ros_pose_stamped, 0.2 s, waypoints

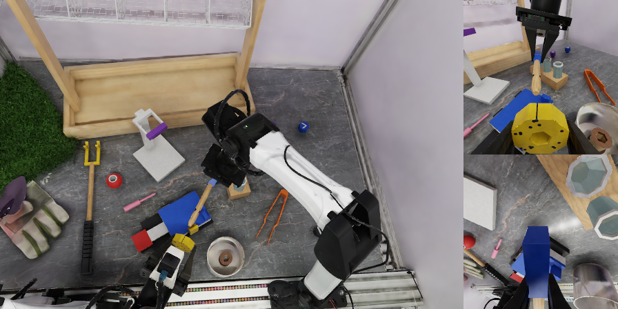R 282 -63 135, -2 27 -96, -47 -85 -23, 17. L 118 19 137, 87 -46 -19, -48 -87 -7, 48. Camera 5 -6 865, 42 -13 -90, -6 -99 11
right_pose: {position: {x: 0.2819, y: -0.0628, z: 0.1350}, orientation: {x: -0.962, y: 0.238, z: 0.042, w: 0.128}}
right_gripper: {position: 0.0173}
left_pose: {position: {x: 0.1181, y: 0.0187, z: 0.1374}, orientation: {x: 0.741, y: -0.212, z: 0.623, w: 0.134}}
left_gripper: {position: 0.0478}

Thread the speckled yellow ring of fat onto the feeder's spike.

right_pose: {position: {x: 0.2821, y: -0.0627, z: 0.1356}, orientation: {x: -0.963, y: 0.236, z: 0.041, w: 0.124}}
right_gripper: {position: 0.0000}
left_pose: {position: {x: 0.1319, y: 0.0158, z: 0.1494}, orientation: {x: 0.734, y: -0.175, z: 0.638, w: 0.154}}
left_gripper: {position: 0.0422}
